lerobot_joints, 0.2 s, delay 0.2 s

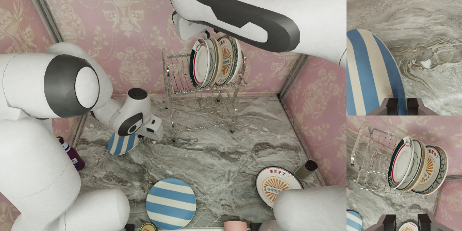R joints -10 -10 42 -96 -13 92 53, 458 -47 564, 23 -25 -94, 38 -87 32, 23. L joints 14 12 -23 -151 31 161 27, 411 217 88, 3 8 -100, -32 -94 -9, 10. Camera -122 68 871, 64 0 -77, 0 -100 -1
{"right_j1.pos": -10.1, "right_j2.pos": -9.5, "right_j3.pos": 42.1, "right_j4.pos": -96.1, "right_j5.pos": -12.9, "right_j6.pos": 92.5, "right_j7.pos": 52.6, "right_grip.pos": 29, "left_j1.pos": 14.4, "left_j2.pos": 11.8, "left_j3.pos": -23.3, "left_j4.pos": -151.1, "left_j5.pos": 30.6, "left_j6.pos": 161.0, "left_j7.pos": 26.7, "left_grip.pos": 12}

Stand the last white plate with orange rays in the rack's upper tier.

{"right_j1.pos": -6.3, "right_j2.pos": -27.1, "right_j3.pos": 29.7, "right_j4.pos": -117.7, "right_j5.pos": -0.1, "right_j6.pos": 102.5, "right_j7.pos": 33.1, "right_grip.pos": 37, "left_j1.pos": 19.4, "left_j2.pos": 3.5, "left_j3.pos": -28.4, "left_j4.pos": -154.9, "left_j5.pos": 14.5, "left_j6.pos": 157.8, "left_j7.pos": 42.8, "left_grip.pos": 1}
